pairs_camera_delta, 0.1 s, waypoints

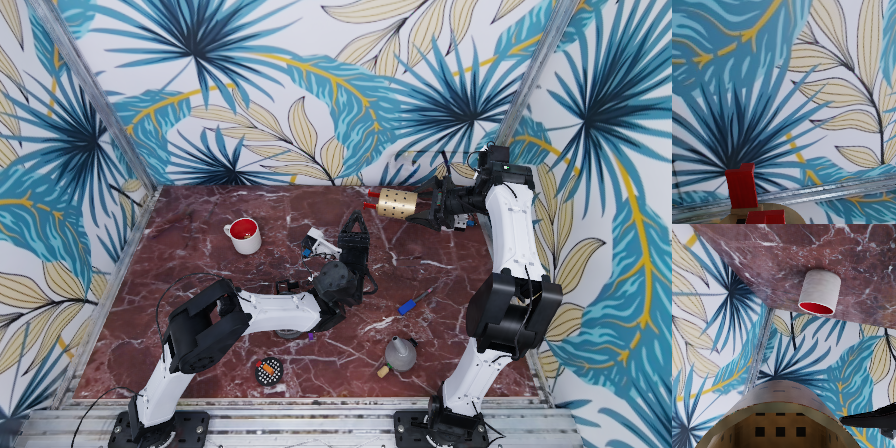R 178 -41 786, -77 7 63, -24 89 -40, 65. L 48 -15 775, 12 -90 43, -7 -44 -90, 23. Camera 883, 1 -62 -78

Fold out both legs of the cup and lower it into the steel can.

R: rotation rx=+0.0 ry=-0.2 rz=-0.3 grip=-14 | L: position x=-33 y=+12 z=+10 rotation rx=-2.2 ry=-9.1 rz=+20.3 grip=+1
